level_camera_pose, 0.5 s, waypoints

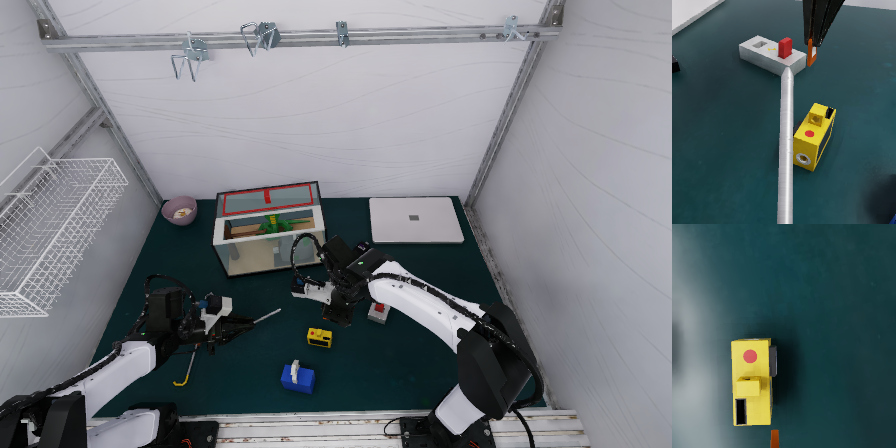R -35 724 362, -39 92 7, 22 2 98, 2. L -225 731 339, 93 26 25, 26 0 -96, 16. Camera 856, -1 74 67, 100 2 0
R491681341461592507522502598002 L444683335593526525526500404016

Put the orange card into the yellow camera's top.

R491685335458590508519500598000 L444683335593526525526500404000
